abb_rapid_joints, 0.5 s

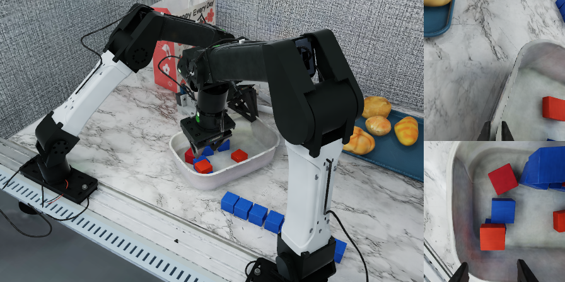R joints 59 98 73 -54 -1 -3, 178 1 107, 9 18 -98, 89 -46 0, 44. L joints -24 144 119 -59 51 62, 401 -21 64, -26 -74 -63, -96 11 26, 11. Camera -366 -326 658, 67 38 -64, 49 -87 0
T_ROB_R: MoveAbsJ [59.3,98.4,73.4,-53.6,-1.1,-3.4], vmax, fine, tool0;
T_ROB_R: g_MoveTo 43.6;
T_ROB_L: MoveAbsJ [-24.4,143.7,118.8,-58.8,51.2,62.0], vmax, fine, tool0;
T_ROB_L: g_MoveTo 11.4;

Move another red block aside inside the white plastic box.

T_ROB_R: MoveAbsJ [59.3,98.9,73.4,-52.5,-1.1,-2.7], vmax, fine, tool0;
T_ROB_L: g_MoveTo 2.0;
